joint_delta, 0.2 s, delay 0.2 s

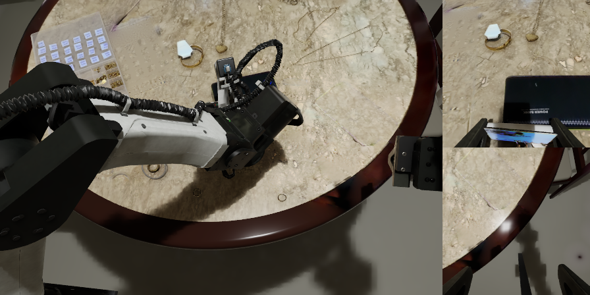R joints 14 63 44 -42 7 12, 262 -266 123, 48 -1 -88, 0 -100 1, 89. L joints -48 124 72 -5 -53 -49, 408 55 38, 81 28 -51, 31 -95 -3, 64. Camera 42 -13 568, 44 11 -89, 10 -99 -7

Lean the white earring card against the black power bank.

R500500500500500500501 L502500506496508502496
